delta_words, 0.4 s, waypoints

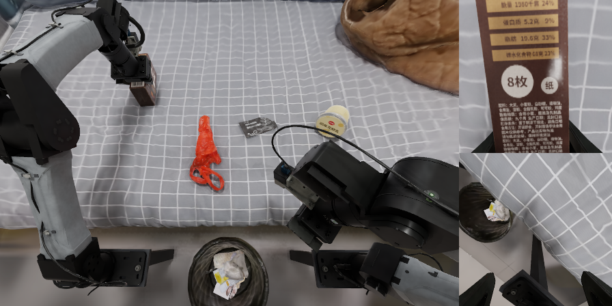R 164 445 63, -10 99 10, 66 -1 75, 92. L -293 491 480, -2 96 29, 100 0 7, 57. Camera 1113, -1 91 41, 100 1 0

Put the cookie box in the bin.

R tipaway 0 open 1 L right 0 close 5
